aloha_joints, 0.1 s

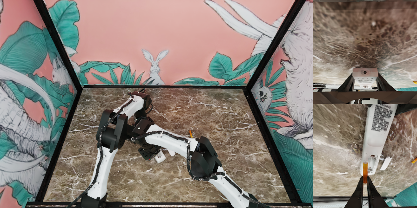R joints 62 141 131 -88 11 23, 242 68 60, 9 -22 -97, 62 -75 23, 9. L joints -24 139 114 -80 16 -50, 365 116 17, -33 -18 -93, 52 -85 -2, 48. Camera -109 61 881, 63 0 -78, 1 -100 0
[-0.425, 2.429, 1.998, -1.393, 0.287, -0.878, 0.53, 1.080, 2.470, 2.287, -1.539, 0.193, 0.408, 0.10]

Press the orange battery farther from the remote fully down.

[-0.428, 2.428, 1.975, -1.360, 0.262, -0.881, 0.33, 1.079, 2.491, 2.278, -1.600, 0.263, 0.424, 0.03]
